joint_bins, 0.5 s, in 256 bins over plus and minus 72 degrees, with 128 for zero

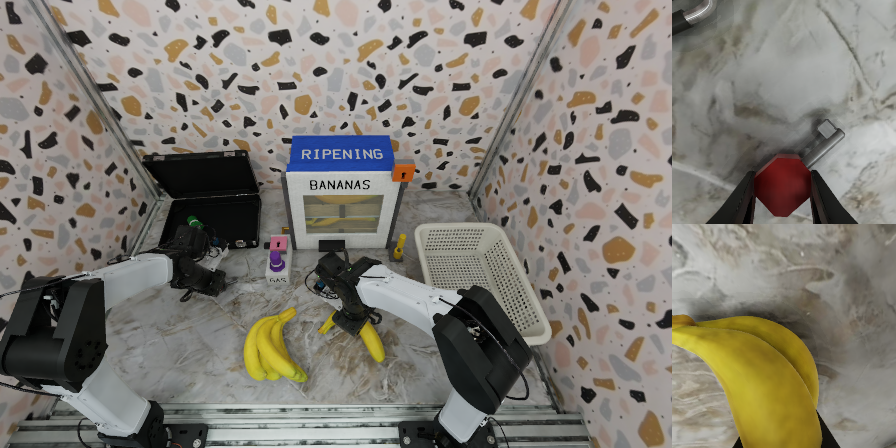R joints 41 100 66 -55 6 -12, 244 -120 50, 9 -7 -99, 79 -61 12, 32. L joints -5 102 58 -29 4 10, 358 261 22, 29 -11 -95, -27 -96 3, 39. Camera -60 -57 795, 64 -2 -77, -1 -100 1

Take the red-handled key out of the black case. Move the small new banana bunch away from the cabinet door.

128 128 127 128 128 128 0 128 130 122 135 128 128 0
